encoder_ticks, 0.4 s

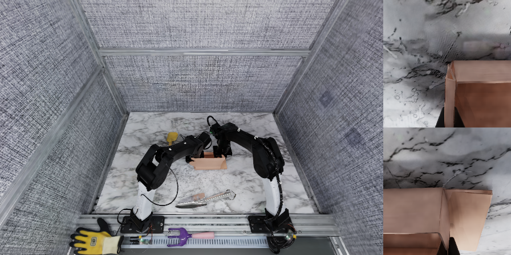R joints 30 124 97 -69 -5 29, 329 -99 31, -14 1 -99, 1 -100 -2, 2. L joints -40 117 83 -49 -7 -40, 325 55 25, 19 1 -98, 1 -100 -1, 5. Camera -124 72 881, 64 0 -77, 0 -100 0
2386,3462,3156,1263,1991,2374,2,1589,3378,2996,1494,1963,1588,5

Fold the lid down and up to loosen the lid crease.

2389,3479,3166,1259,1995,2378,18,1589,3378,2996,1494,1964,1588,0
